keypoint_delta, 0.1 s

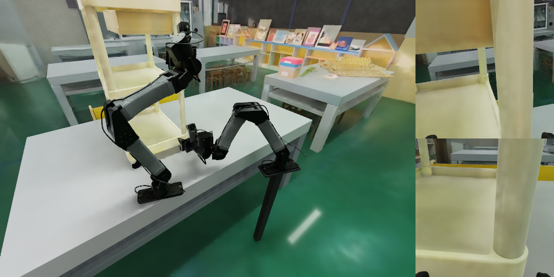R -121 537 800, -62 2 79, 79 -1 62, 74. L -130 111 804, -43 -15 89, 89 8 45, 74. Camera 664, 0 56 83, 100 0 0

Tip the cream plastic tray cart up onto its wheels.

R505484498503493507515499506 L504500500509499503499498502
